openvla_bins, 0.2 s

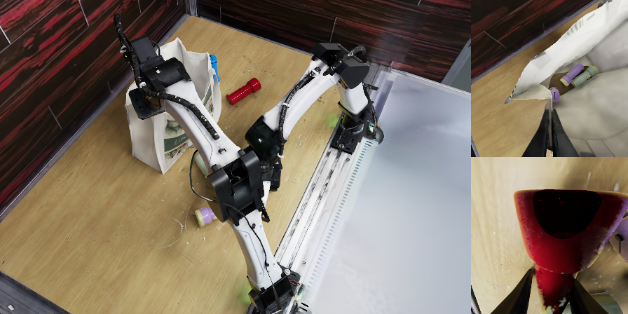R 71 88 1082, 3 52 86, -99 -9 9, 47. L -207 -126 939, -31 9 95, 87 -38 32, 3. Camera 969, 0 -54 -84

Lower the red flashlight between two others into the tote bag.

129 128 128 128 129 129 5 128 128 128 128 128 128 0
